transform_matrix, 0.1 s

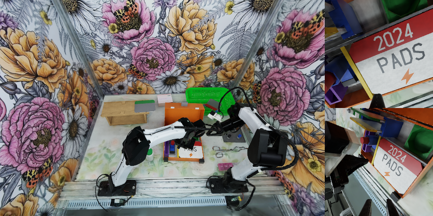R 236 -215 180, -8 75 -65, 25 -62 -74, 19. L 198 -75 109, 9 -7 -99, -45 -90 2, 0. Camera -155 65 881, 65 -2 -76, -2 -100 0
right matrix: 0.966 0.245 -0.082 0.236 0.222 -0.621 0.752 -0.215 0.133 -0.745 -0.654 0.180; gripper: 0.019
left matrix: 0.890 -0.445 0.094 0.198 -0.441 -0.895 -0.068 -0.075 0.115 0.019 -0.993 0.109; gripper: 0.000

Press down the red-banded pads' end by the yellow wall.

right matrix: 0.994 0.113 -0.007 0.223 0.069 -0.556 0.828 -0.221 0.090 -0.823 -0.561 0.156; gripper: 0.020
left matrix: 0.895 -0.438 0.086 0.195 -0.437 -0.899 -0.031 -0.068 0.091 -0.010 -0.996 0.102
